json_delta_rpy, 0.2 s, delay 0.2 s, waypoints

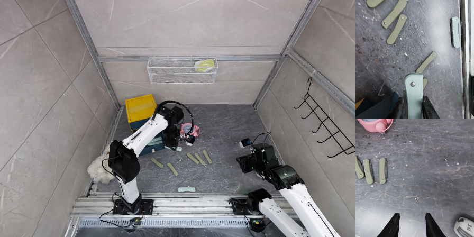R 189 -253 168, 62 17 -77, 26 -97 0, 34. L 253 93 184, -11 -16 -98, -97 21 7, 23. Camera -135 70 875, 65 1 -76, 0 -100 -1

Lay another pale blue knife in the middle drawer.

{"right": {"position": {"x": -0.2, "y": 0.0, "z": -0.8}, "rotation": {"roll": -0.2, "pitch": 0.3, "yaw": -0.6}}, "left": {"position": {"x": 81.4, "y": 99.2, "z": 25.0}, "rotation": {"roll": -8.2, "pitch": 1.1, "yaw": 24.1}, "grip": 0.11}}
